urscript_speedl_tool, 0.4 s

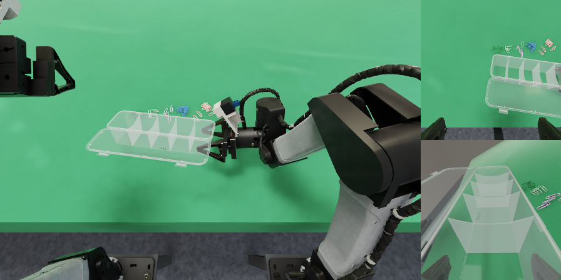R -15 500 265, -98 18 5, 12 42 90, 81. L -267 246 228, 1 87 49, 100 -2 1, 93. Camera 568, 1 89 46, 100 -1 0

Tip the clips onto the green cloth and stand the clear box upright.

speedl(in_tool([-0.033, 0.027, 0.009, -0.09, 0.04, -0.62]), a=5) # right
rq_move(62) # right
speedl(in_tool([0.000, 0.000, 0.000, 0.00, 0.00, 0.00]), a=5) # left
rq_move(0) # left
